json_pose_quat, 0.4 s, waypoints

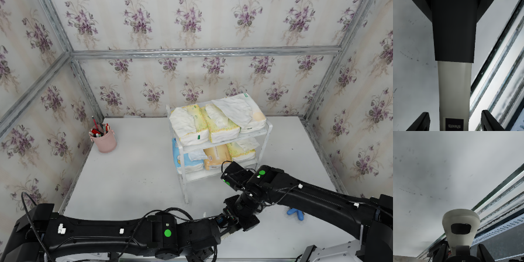R 121 -73 112, -21 33 -92, -87 -50 2, 29. L 71 14 105, 22 -36 -91, -86 -51 0, 51. Camera -115 23 807, 69 2 -73, 1 -100 -1
{"right": {"position": [0.121, -0.073, 0.112], "rotation": [0.093, -0.847, 0.493, 0.177], "gripper": 0.029}, "left": {"position": [0.071, 0.014, 0.105], "rotation": [0.106, 0.848, -0.483, 0.190], "gripper": 0.051}}

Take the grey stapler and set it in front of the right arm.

{"right": {"position": [0.124, -0.083, 0.115], "rotation": [0.100, -0.847, 0.491, 0.179], "gripper": 0.000}, "left": {"position": [0.069, 0.022, 0.109], "rotation": [0.102, 0.848, -0.487, 0.185]}}
